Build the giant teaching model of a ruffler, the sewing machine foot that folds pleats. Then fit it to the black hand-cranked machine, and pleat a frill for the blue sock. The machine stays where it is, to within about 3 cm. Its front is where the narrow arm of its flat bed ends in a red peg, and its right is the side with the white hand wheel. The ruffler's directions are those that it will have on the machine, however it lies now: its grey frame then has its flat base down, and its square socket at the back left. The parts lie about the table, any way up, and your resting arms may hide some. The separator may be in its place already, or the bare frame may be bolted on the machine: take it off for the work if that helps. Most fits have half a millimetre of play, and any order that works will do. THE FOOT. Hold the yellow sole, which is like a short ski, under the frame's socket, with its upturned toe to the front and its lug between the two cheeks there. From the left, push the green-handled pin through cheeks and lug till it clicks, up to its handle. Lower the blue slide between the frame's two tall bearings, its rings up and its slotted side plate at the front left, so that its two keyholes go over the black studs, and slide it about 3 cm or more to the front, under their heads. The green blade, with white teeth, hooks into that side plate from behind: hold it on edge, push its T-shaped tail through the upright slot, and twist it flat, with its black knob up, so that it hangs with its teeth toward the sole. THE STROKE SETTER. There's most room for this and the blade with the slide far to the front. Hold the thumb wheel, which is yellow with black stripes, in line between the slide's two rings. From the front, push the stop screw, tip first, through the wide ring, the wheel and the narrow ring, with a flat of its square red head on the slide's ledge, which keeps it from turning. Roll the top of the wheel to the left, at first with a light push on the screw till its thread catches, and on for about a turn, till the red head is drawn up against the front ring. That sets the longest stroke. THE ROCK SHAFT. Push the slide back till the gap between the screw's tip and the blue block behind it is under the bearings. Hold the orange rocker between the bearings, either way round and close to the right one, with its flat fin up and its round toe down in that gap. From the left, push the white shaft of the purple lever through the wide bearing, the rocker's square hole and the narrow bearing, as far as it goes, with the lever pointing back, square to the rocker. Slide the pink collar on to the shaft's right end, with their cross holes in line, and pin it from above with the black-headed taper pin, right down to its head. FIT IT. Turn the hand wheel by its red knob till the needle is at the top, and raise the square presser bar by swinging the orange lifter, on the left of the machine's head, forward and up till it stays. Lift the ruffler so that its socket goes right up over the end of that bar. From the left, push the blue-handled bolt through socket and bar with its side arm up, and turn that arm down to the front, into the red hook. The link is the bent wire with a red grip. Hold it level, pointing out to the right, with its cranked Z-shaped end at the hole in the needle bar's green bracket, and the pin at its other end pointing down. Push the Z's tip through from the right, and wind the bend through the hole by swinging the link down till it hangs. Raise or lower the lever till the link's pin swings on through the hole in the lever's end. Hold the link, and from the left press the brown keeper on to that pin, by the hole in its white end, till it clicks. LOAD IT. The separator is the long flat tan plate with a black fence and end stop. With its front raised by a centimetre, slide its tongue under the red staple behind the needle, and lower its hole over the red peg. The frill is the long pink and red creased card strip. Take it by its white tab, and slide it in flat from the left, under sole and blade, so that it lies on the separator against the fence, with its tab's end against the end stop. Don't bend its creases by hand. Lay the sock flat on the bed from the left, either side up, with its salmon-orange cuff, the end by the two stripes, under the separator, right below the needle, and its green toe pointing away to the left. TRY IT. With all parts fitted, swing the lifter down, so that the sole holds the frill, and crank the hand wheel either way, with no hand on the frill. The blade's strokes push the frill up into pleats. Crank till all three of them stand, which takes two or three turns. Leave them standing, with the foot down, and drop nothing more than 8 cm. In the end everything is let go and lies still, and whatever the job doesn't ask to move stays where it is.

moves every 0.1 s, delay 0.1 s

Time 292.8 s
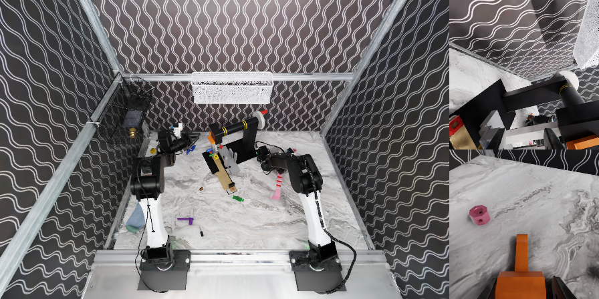C550 R594723406583542537541500409047 L465683423577511562532408476035

L472527521511490526500
L472528520511491526500
L472528518510492527500
L472529517509493528500
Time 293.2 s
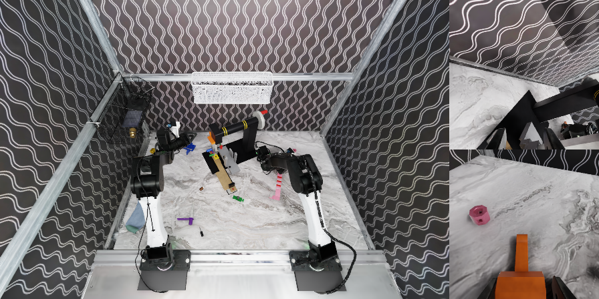C550 R594723406583542537541500409047 L457689430567521572557423469035

L471529515507493528500
L471529514507494529500
L471529512506495529500
L470530511505496530500
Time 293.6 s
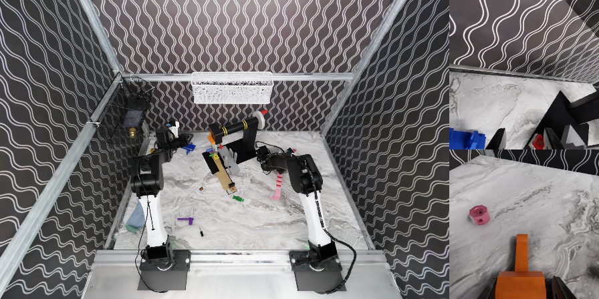C550 R594723406583542537541500409047 L450695434556531577575443468035

L470529509504498530500
L470529507503498530500
L471528505502499529500
L473526504501500527500
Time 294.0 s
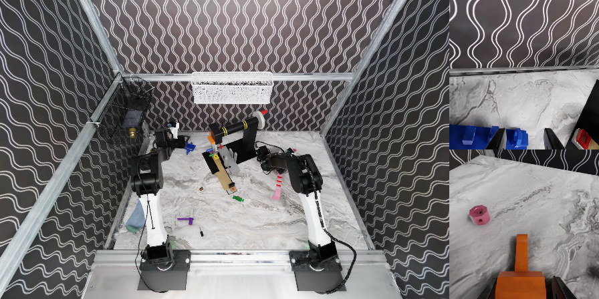C550 R594723406583542537541500409047 L443701437545541579588467467035

L478523503500501522500
L480520502500501519500
L483518500499501516500
L485516500499501514500
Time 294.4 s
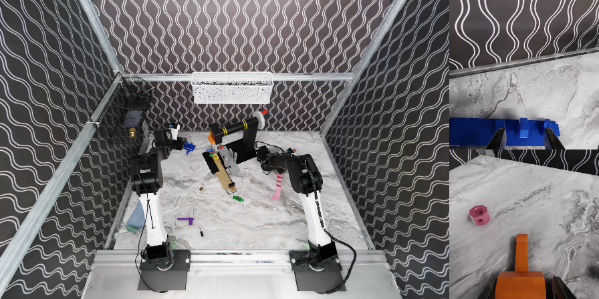C550 R594723406583542537541500409047 L437706438537549579593485465035

L486515500499501513500
L486514500499500512500
L488512500499500509500
L489510502500499506500
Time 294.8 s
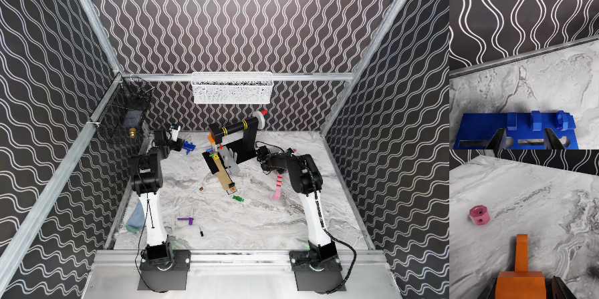C550 R594723406583542537541500409047 L435709438533553578593496464035

L489507504500499504500
L490506503
L492505502
L494506501
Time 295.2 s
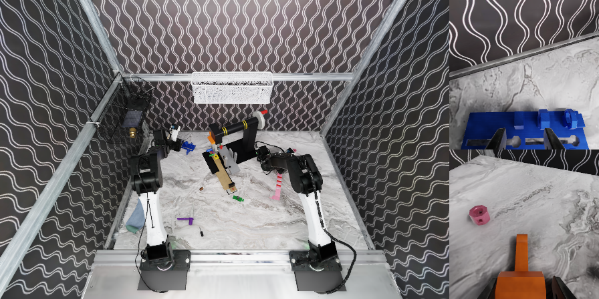C550 R594723406583542537541500409047 L433709438531554578593499464035

L495506501
L495506501
L496505500
L497503500
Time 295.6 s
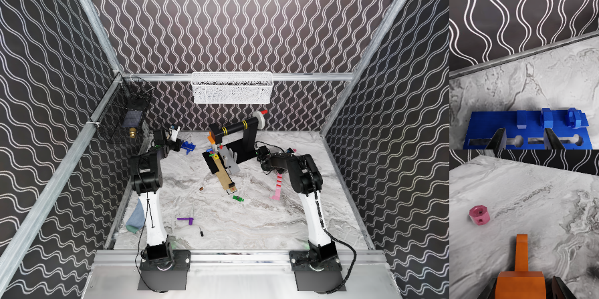C550 R594723406583542537541500409047 L432710439530554578593500464035

hold
hold
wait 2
L503507504
L505512508501500500500
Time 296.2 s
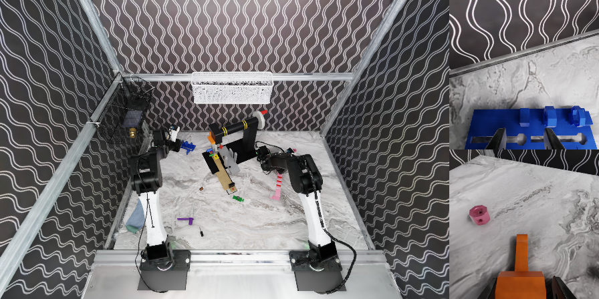C550 R594723406583542537541500409047 L432711439530555578594500465035

L507514510
L507511510
L506504510503500500500
L508498511504501499500
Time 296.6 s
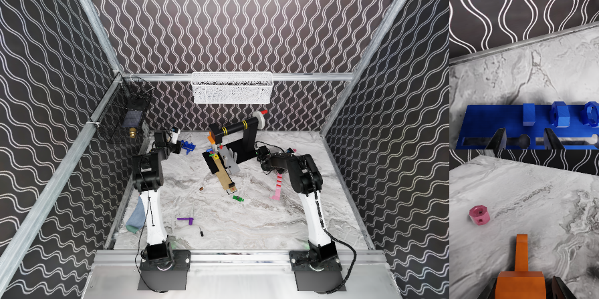C550 R594723406583542537541500409047 L431717439529557577594499465035

L508496511504501499500
L509498510504501499500
L509500509503501499500
L510501509
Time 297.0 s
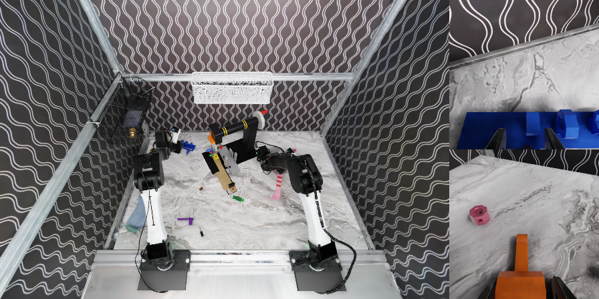C550 R594723406583542537541500409047 L431719442529555578594500465035

L509499507
L508496506
L507494504
L506493504
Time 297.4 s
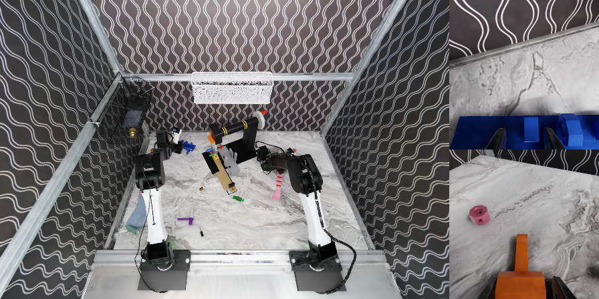C550 R594723406583542537541500409047 L432720443529555578594501465035

L506494504
L507494504
L506495503
L504496502
L501498501
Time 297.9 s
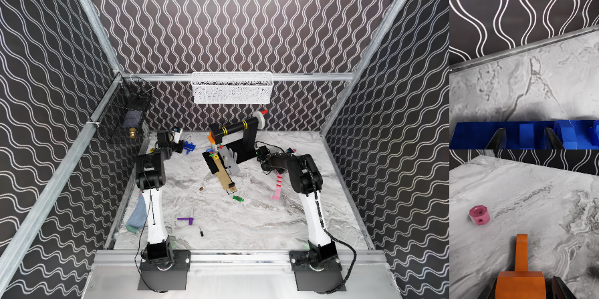C550 R594723406583542537541500409047 L433719444530554579593501464035

hold
hold
hold
hold
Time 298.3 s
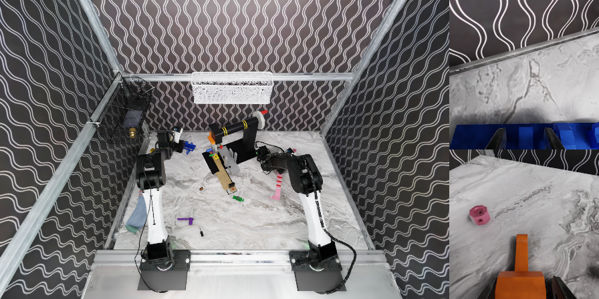C550 R594723406583542537541500409047 L434719444530553579593501465035

L500500500500500500465
L500500500500500500465
L500500500500500500485
L500500500500500500491
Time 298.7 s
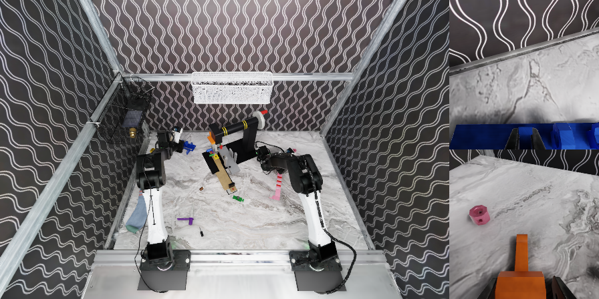C550 R594723406583542537541500409047 L434719444530553579594500465010

L500500500500500500491
L500500500500500500491
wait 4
L500497497498500500491
L501494495496500500491
L503480493497501500491
L506465492
L513453485500503500491
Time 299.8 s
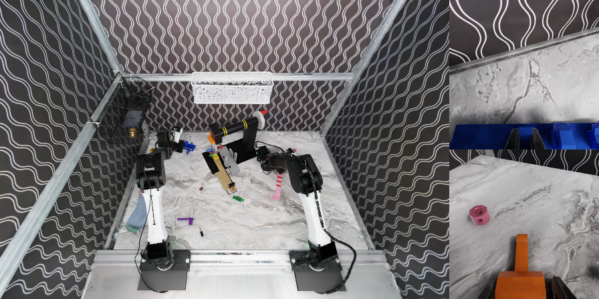C550 R594723406583542537541500409047 L434719444530554579594500465010

L520441481503505500491
L528436473505506500491
L533439467505508500491
L533449463504508500491
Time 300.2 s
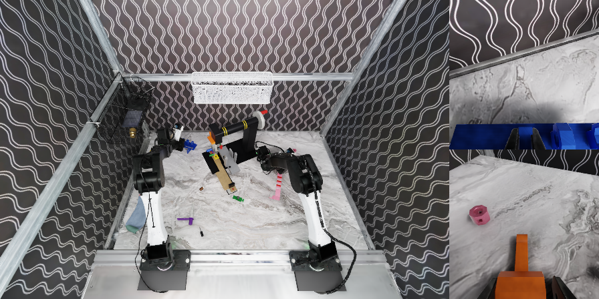C550 R594723406583542537541500409047 L438708438532555577593499463011

L531459462503508500491
L524469468503507500491
L523471467503508500491
L524470465504508500491
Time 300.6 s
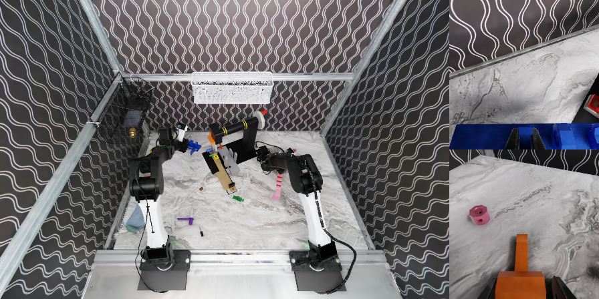C550 R594723406583542537541500409047 L446700429535555576591499458010

L522470468504508499491
L524467466505508499491
L525468464506509499491
L521474467505508500491
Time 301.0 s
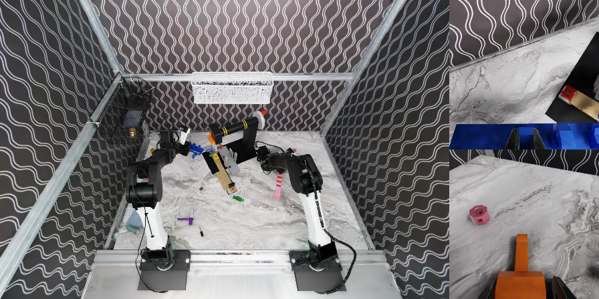C550 R594723406583542537541500409047 L452696419539555574589499454010

L523476466506508500491
L524478464506507500491
L521482468505506500491
L524482469506506500491
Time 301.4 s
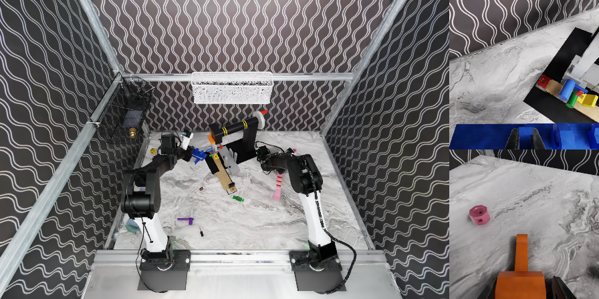C550 R594723406583542537541500409047 L457693408542555572587498450010

L525484470507505500491
L520488474506504500491
L523491474505503500491
L524492477506501499491
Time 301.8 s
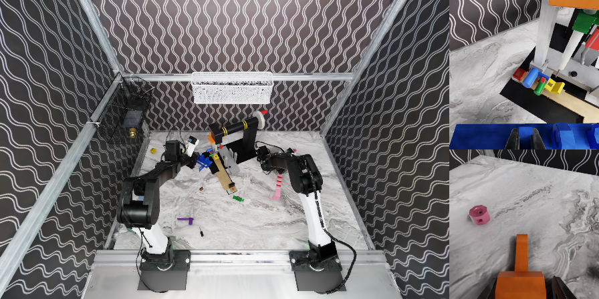C550 R594723406583542537541500409047 L464693399546555570584499445010

L520493480506500499491
L522495479505500499491
L522496480506500499491
L519495483506499499491
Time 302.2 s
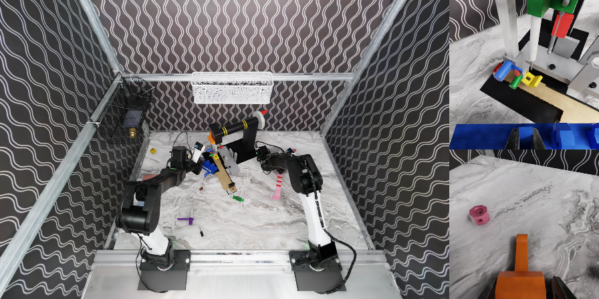C550 R594723406583542537541500409047 L473696392547555568582500443010

L521498479505500498491
L520498478506499498491
L516497480506499498491
L518498477506500498491
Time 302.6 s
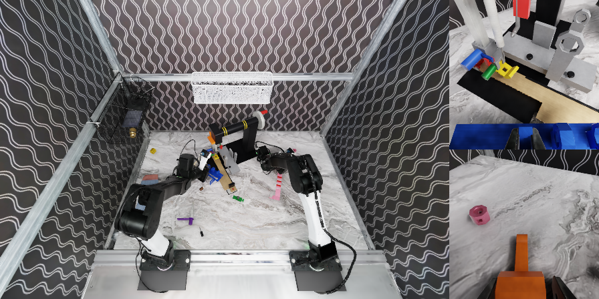C550 R594723406583542537541500409047 L479700385548556567581500442010

L518497476506499497491
L515496479506499497491
L515497475506499497491
L513497475506499497491
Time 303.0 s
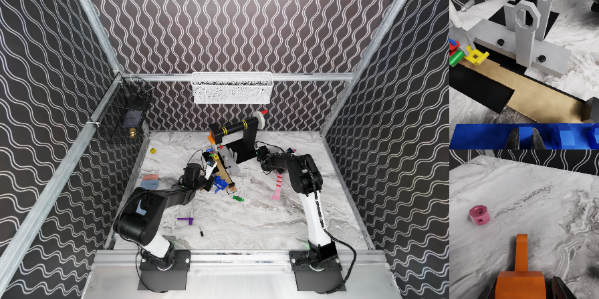C550 R594723406583542537541500409047 L486706375550557566580500440011

L511496477506499497491
L510497474506499496491
L509498473506499496491
L507497476506499496491
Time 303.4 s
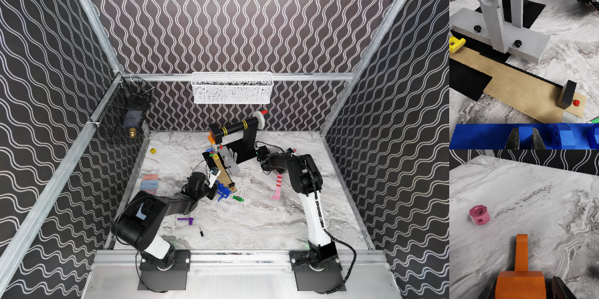C550 R594723406583542537541500409047 L490709367551557565579500438011

L506496476506499496491
L504494479506498495491
L503494478506498495491
L502493483506498495491
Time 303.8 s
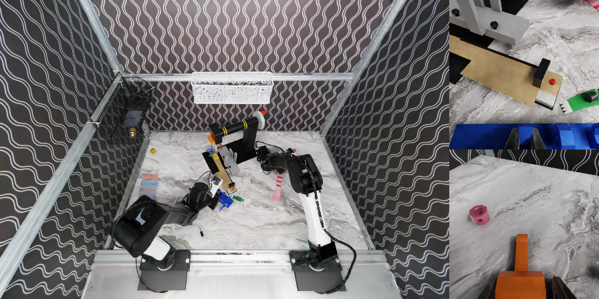C550 R594723406583542537541500409047 L492713357552556564578500437011

L501493488505499496491
L500493492504499497491
L500494492503500498491
L500495492503500498491
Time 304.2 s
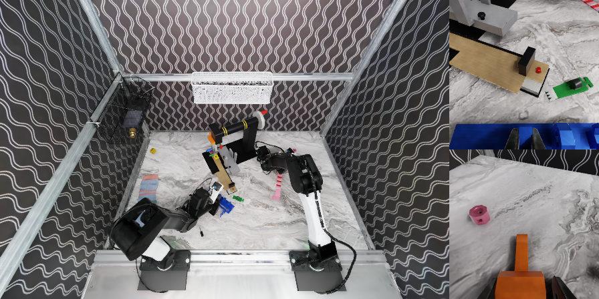C550 R594723406583542537541500409047 L494714350553555564577500436011

L499497492502501498491
L499498492
L499497492502501498491
L500496491502501498491
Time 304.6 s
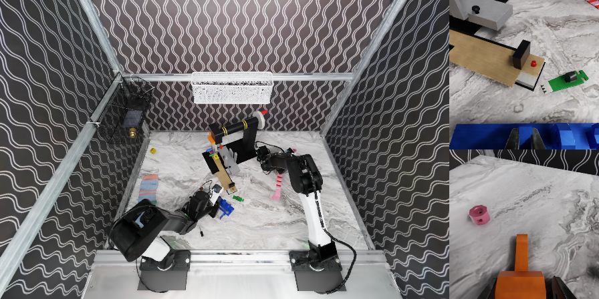C550 R594723406583542537541500409047 L493716348554556563576500435011

L500495494502501498491
L500494497503500498491
L499494498503500498491
L499494498503500498491
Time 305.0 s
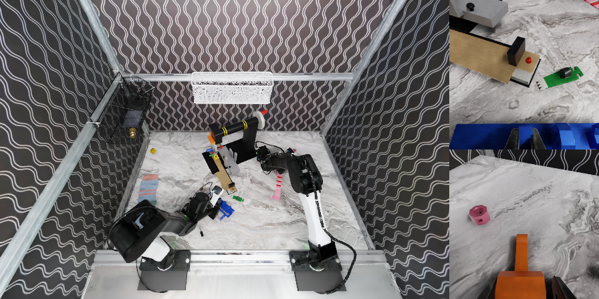C550 R594723406583542537541500409047 L494716347554557562575500434011

L499494498503500498491
L499494499503500498491
L500494500
L501495501
L501497500
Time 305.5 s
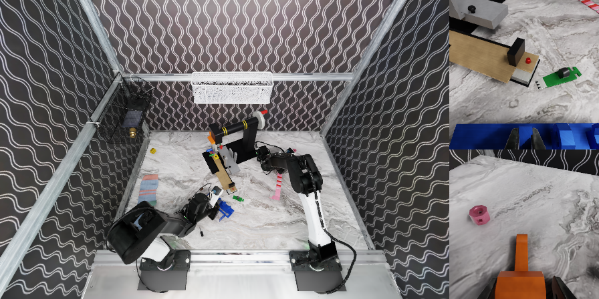C550 R594723406583542537541500409047 L493715346555555563575500434011

hold
hold
hold
hold
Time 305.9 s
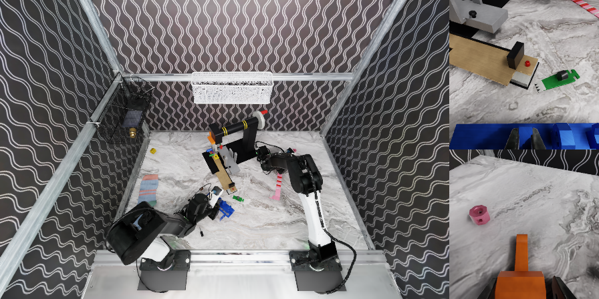C550 R594723406583542537541500409047 L494714346555554563575500434011

L501497503502499498491
L504494506504499496491
L504500505504499496491
L503508504502499497491
L501510501
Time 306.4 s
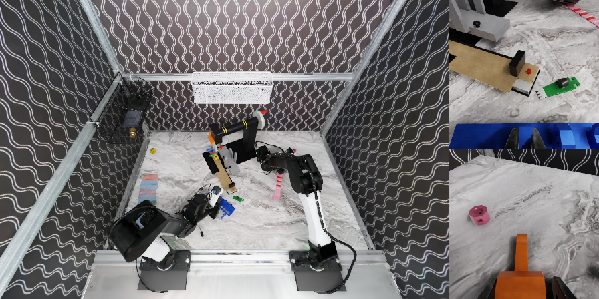C550 R594723406583542537541500409047 L494714347556550566576501435011

L500507500500500499491
L500504500500500500491
L499507499498500501491
L498512497497500502491
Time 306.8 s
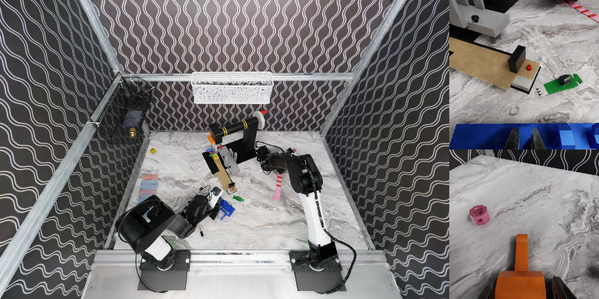C550 R594723406583542537541500409047 L494715347557549566576500435011

L497515496496500503491
L497516496495500503491
L498512497496500502514
L499509498497500502514
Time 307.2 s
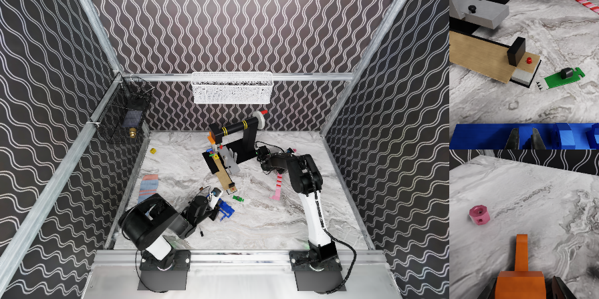C550 R594723406583542537541500409047 L494718347556552565576500435011

L499507498498500501512
L498509497497500502500
L498510497496500502500
L497512496496500503500
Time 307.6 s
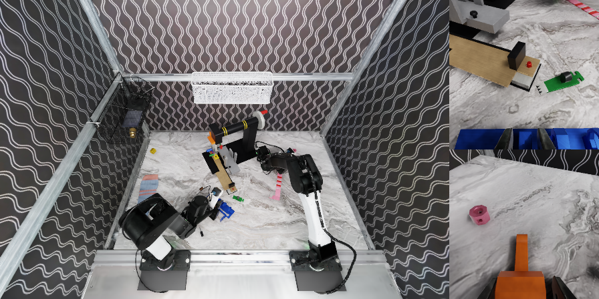C550 R594723406583542537541500409047 L494717347556550566576500435023

L497512496496500503500
L498510497497500503500
L498506498498500502500
L499504498
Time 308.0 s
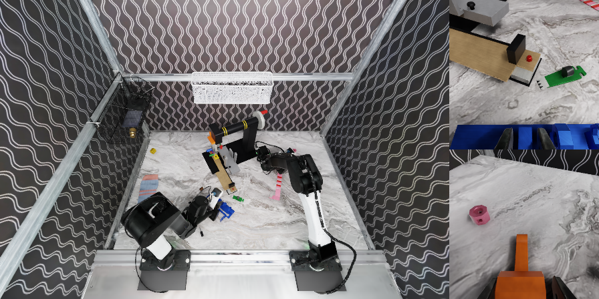C550 R594723406583542537541500409047 L494719347556552565576500435023

L499503499
L499502499
hold
hold
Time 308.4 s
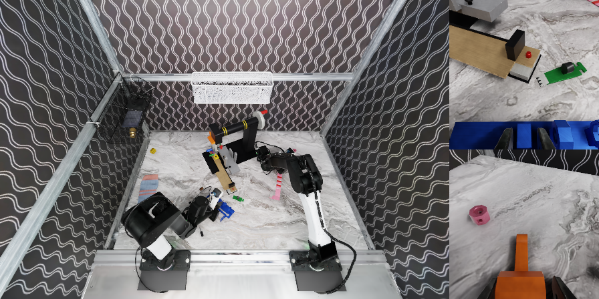C550 R594723406583542537541500409047 L494720346555553564576500435023

hold
hold
L492506492495500504500
L485512483490500508500
L480507477486500511511
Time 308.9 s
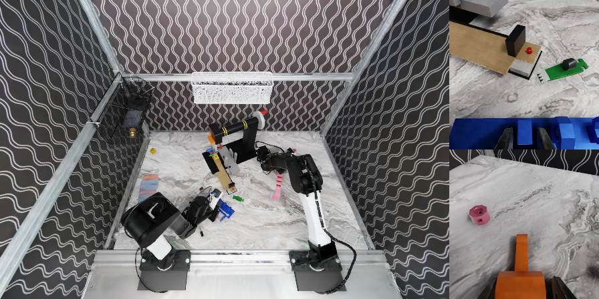C550 R594723406583542537541500409047 L493720346554555564576500435023

L478501473484500512511
L491487484485499510506
L505475497485499508500
L518479506482499510500
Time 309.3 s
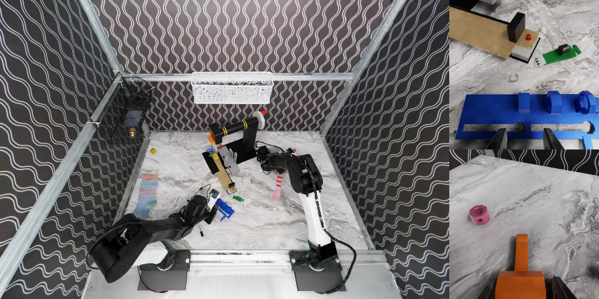C550 R594723406583542537541500409047 L490715341550564558576499435034

L522487508478500513500
L521500505475500516500
L518507502473499518500
L516508498473499518500
